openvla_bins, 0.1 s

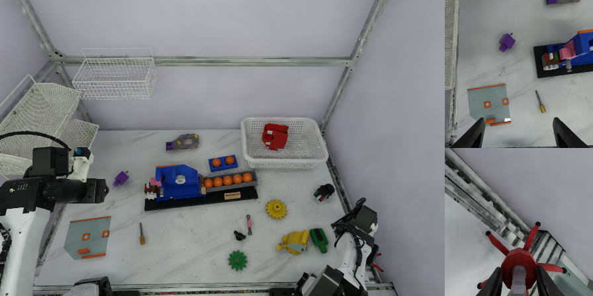R 463 351 785, 61 55 57, 59 17 -79, 36. L -379 125 706, -1 17 99, 100 0 1, 71. Camera 891, 1 -65 -76

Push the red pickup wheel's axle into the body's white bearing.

126 117 133 128 121 116 0 128 128 128 128 128 128 194
